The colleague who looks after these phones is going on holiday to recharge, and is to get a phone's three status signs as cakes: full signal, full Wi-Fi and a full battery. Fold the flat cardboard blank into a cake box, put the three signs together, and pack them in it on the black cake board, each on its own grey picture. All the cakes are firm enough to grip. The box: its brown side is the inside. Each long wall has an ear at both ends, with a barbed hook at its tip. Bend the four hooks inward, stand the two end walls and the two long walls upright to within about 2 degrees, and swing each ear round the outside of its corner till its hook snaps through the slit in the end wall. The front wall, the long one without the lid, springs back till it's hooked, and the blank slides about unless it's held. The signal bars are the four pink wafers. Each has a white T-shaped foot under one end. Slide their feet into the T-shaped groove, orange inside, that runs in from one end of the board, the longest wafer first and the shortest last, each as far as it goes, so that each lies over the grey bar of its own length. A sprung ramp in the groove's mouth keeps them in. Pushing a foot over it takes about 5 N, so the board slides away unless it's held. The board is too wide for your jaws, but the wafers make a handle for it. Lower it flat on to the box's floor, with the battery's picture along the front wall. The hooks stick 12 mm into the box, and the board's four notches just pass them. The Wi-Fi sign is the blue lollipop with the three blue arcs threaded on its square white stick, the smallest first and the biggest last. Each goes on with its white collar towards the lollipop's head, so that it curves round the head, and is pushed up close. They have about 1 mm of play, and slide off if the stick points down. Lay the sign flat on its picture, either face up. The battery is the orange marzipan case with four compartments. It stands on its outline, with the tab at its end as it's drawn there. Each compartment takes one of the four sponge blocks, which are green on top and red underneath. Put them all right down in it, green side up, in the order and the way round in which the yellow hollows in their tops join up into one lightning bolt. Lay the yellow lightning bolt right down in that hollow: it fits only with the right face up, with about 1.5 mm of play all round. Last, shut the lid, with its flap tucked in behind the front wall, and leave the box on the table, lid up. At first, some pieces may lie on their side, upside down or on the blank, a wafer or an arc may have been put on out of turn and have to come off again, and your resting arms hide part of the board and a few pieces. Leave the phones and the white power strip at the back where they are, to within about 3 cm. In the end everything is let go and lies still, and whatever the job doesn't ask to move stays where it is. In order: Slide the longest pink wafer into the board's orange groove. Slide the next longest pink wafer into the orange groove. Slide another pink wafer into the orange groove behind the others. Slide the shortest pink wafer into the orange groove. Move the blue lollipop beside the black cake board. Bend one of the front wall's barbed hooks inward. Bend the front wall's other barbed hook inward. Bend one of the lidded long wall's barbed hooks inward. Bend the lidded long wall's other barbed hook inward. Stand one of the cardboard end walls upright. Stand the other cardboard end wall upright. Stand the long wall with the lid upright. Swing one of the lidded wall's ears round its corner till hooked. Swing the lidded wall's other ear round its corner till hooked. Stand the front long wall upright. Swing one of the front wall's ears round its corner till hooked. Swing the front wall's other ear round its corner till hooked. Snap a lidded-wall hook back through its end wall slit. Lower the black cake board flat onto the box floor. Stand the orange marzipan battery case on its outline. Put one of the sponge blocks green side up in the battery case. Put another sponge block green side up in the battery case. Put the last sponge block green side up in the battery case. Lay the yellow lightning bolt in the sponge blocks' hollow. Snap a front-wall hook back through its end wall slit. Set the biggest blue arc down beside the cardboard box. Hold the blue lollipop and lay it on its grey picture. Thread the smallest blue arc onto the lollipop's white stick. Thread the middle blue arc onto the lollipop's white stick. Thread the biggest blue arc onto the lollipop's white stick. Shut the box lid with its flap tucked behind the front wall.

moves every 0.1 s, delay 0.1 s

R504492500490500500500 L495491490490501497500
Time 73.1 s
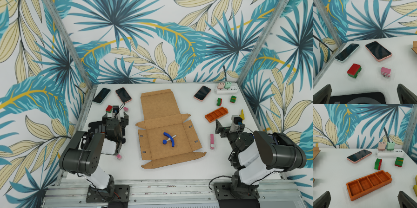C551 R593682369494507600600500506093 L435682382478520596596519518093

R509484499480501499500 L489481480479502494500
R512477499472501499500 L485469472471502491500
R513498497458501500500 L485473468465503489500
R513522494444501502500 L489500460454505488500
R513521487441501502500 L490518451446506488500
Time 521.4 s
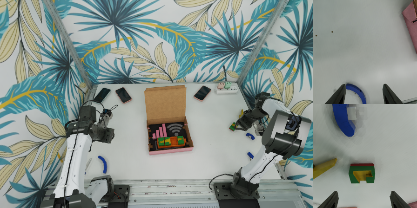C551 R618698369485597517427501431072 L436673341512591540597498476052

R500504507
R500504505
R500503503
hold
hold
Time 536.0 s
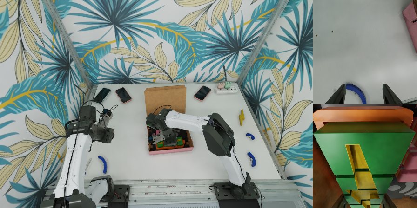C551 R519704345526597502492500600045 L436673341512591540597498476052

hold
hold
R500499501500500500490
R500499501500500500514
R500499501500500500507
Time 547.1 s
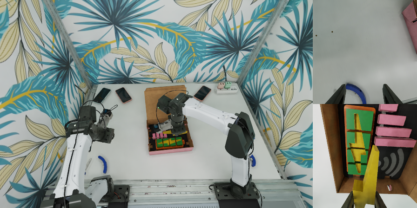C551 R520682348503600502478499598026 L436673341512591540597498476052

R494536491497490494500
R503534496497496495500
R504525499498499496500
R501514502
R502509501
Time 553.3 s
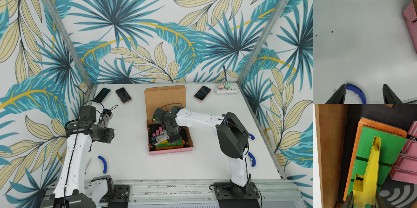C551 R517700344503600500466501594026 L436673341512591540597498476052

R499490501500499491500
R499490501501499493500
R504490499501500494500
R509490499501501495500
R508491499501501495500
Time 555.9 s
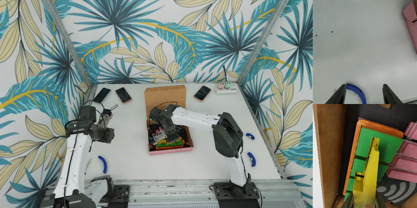C551 R515698345509600500465503594026 L436673341512591540597498476052

R496507497
R496507497
R495507498
R495507499499501499500
R496508499
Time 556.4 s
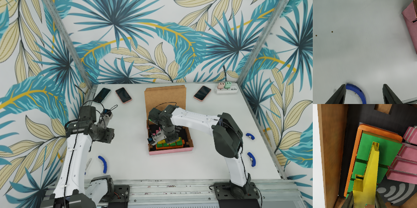C551 R514697344508600501465502594026 L436673341512591540597498476052

R498509498
R500510498498501498500
R500510498498501498500
R501511499498501499500
R502512500498500500500
R502512500498500502500
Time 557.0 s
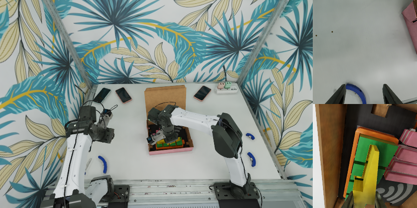C551 R513697345508600502466501594026 L436673341512591540597498476052

R503512499498500502500
R503511498498500503500
R502508498498500504500
R502509498498499505500
R502509499498499505500
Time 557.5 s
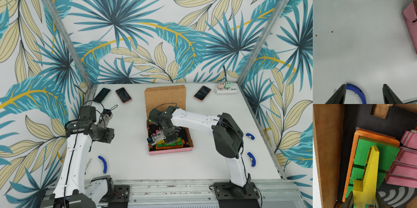C551 R513699345505600501466500594026 L436673341512591540597498476052

R502508499498499503500
R502507499498499502500
R502507498
R503507498
R503507498
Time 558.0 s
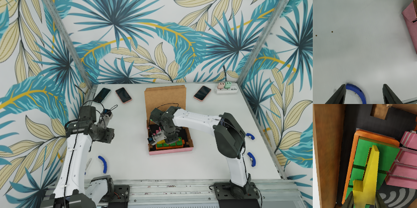C551 R513700345502600501466500594026 L436673341512591540597498476052

R503506498
R502506498
R503506498
R503506498
R503505498
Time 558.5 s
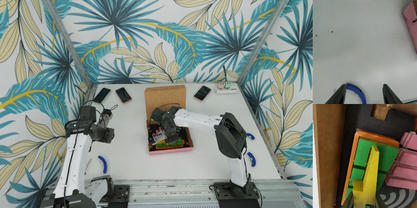C551 R513700345500600501466499594026 L436673341512591540597498476052

R502505498
R503505498
R502505498
R502505498
R502505498
R502505498
R502503499
R502500499
R504497499499500496500
R506495500499500493500
R509492500499500491500
R511489502500500489500
R511490501501501491500
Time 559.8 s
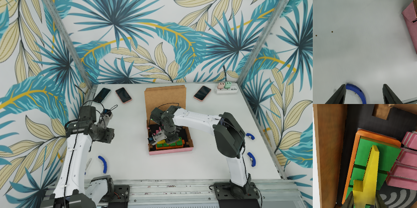C551 R514700344503600499465502594026 L436673341512591540597498476052

R509491501501501493500
R505491502502501496500
R501491502
R500491502
R499491502
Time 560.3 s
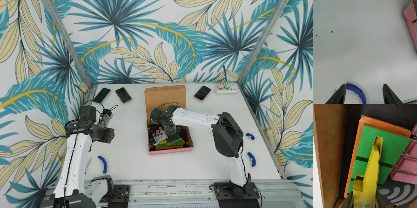C551 R517699345510600499465504594026 L436673341512591540597498476052

R498492502
R498494502
R498497501
hold
hold
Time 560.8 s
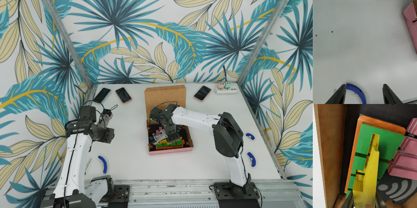C551 R516697345510599500466504594026 L436673341512591540597498476052

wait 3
R500502500
R500503499500499500500
R500505500
R500507500
R499508499
R499509499
R498508498
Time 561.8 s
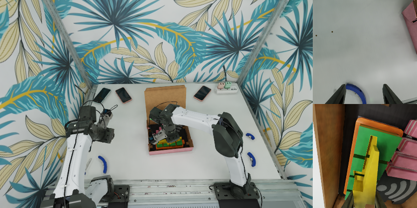C551 R516698345510600500466503594026 L436673341512591540597498476052

R498508497499499501500
R497506497
R496505497
R496505496
R494505496
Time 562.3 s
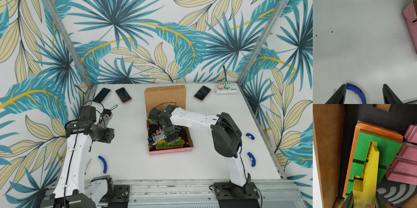C551 R515698345510600501466503594026 L436673341512591540597498476052

R495504497
R496502499
R497501500
R497501500
R498502500
R499503501499500503500
R499503501499500504500
R499504501499500506500
R500505500499500506500
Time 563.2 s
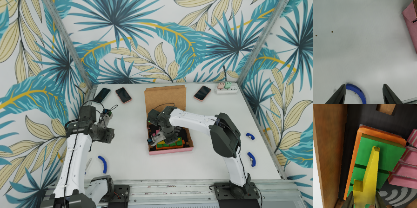C551 R514700344510599500465503594026 L436673341512591540597498476052

R500505499499500507500
R500505500499500507500
R500505500499499506500
R500504500499499505500
R500504500499499504500
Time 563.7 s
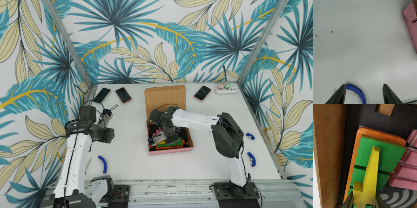C551 R514701344505600499466502594026 L436673341512591540597498476052

R500503500500499503500
R500503500500499503500
R500503500
R500502500
hold
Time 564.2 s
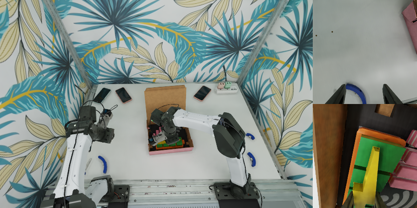C551 R514701344503600499466502594026 L436673341512591540597498476052

hold
hold
hold
R500501500500500500514
R500501500500500500510
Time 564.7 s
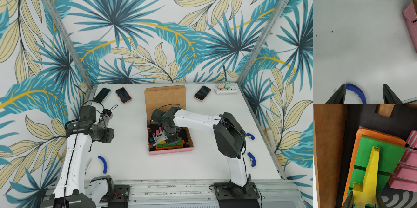C551 R514701344502600499465501594028 L436673341512591540597498476052

R500500500499500500505
R501499499
R502499499
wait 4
R501483499
R501467499
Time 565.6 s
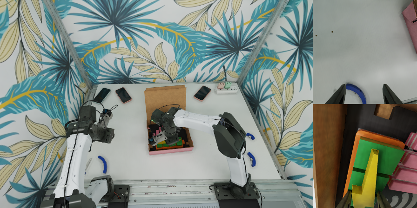C551 R514702344501600499465501594036 L436673341512591540597498476052

R499469500
R500479500
R504490498
R503492499
R501492501
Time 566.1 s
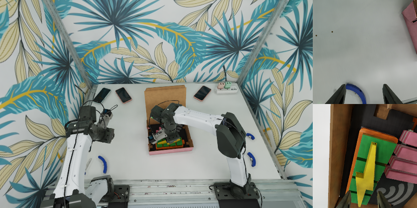C551 R514695344502600497465503594036 L436673341512591540597498476052

R499492502
R499492502
R498493502503501502500
R498493502
R499495502
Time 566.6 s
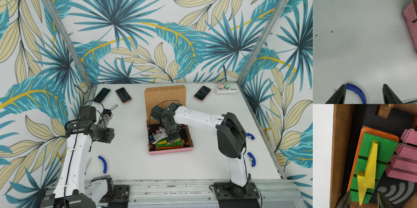C551 R514694344502600498465503594036 L436673341512591540597498476052

R499498502
R499501502
R499502501
R500502501
R500502501
